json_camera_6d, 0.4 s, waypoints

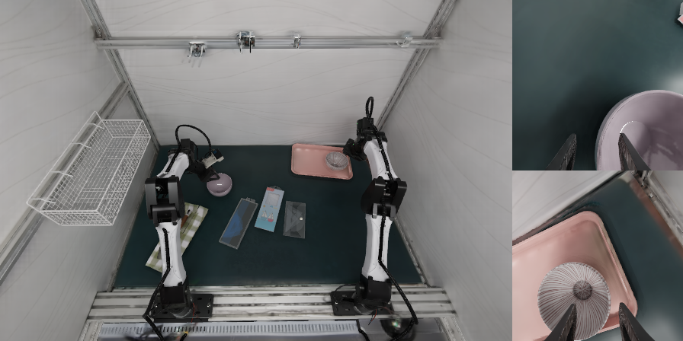R 449 -76 1056, 10 18 98, 86 48 -17, 39. L -192 20 1047, 56 29 78, 51 63 -59, 39. Camera 886, 0 -63 -77
{"right": {"position": [0.449, -0.076, 1.056], "rotation": [0.503, -0.858, 0.109, 0.859, 0.482, -0.172], "gripper": 0.039}, "left": {"position": [-0.192, 0.020, 1.047], "rotation": [0.657, -0.726, -0.204, 0.505, 0.625, -0.595], "gripper": 0.039}}

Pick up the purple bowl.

{"right": {"position": [0.448, -0.064, 1.065], "rotation": [0.507, -0.850, 0.142, 0.858, 0.480, -0.183], "gripper": 0.039}, "left": {"position": [-0.191, 0.023, 1.050], "rotation": [0.656, -0.730, -0.193, 0.510, 0.617, -0.599], "gripper": 0.040}}
